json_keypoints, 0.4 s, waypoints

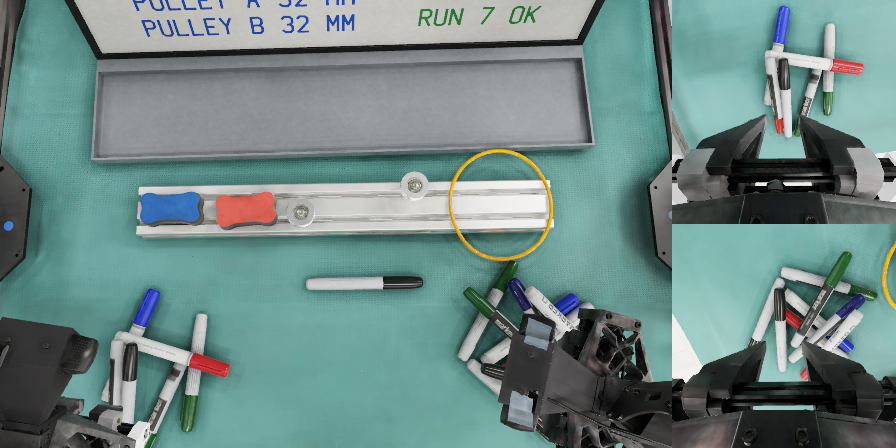R -181 -224 75, 5 15 -99, 96 -27 1, 40. L -205 248 94, 23 -3 -97, -15 -99 -1, 35. Camera -130 1 681, 20 0 -98, 0 -100 -1
{"right": {"points": [-187.5, -242.4, 193.0, -209.7, -216.0, 74.2, -152.1, -231.9, 74.9]}, "left": {"points": [-232.5, 251.3, 211.1, -209.7, 221.0, 94.0, -201.2, 275.4, 94.5]}}

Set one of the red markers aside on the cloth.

{"right": {"points": [-204.6, -290.5, 166.0, -220.6, -266.6, 46.9, -173.3, -279.7, 48.1]}, "left": {"points": [-216.4, 261.2, 183.0, -187.8, 240.1, 66.7, -184.6, 280.2, 67.1]}}
